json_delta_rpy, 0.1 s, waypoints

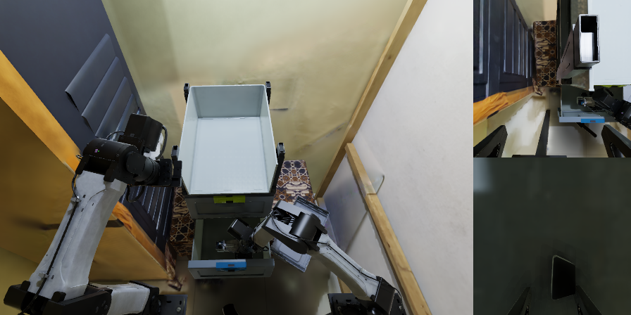R 240 62 42, 10 32 -94, 100 -1 10, 44. L 277 267 558, 45 2 -89, 1 -100 -2, 95. Camera -94 55 1103, 62 1 -78, 0 -100 -1

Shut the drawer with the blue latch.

{"right": {"position": {"x": 2.4, "y": -3.3, "z": 79.5}, "rotation": {"roll": 2.0, "pitch": -1.3, "yaw": -0.2}, "grip": 0.47}, "left": {"position": {"x": -0.1, "y": 0.1, "z": 0.1}}}
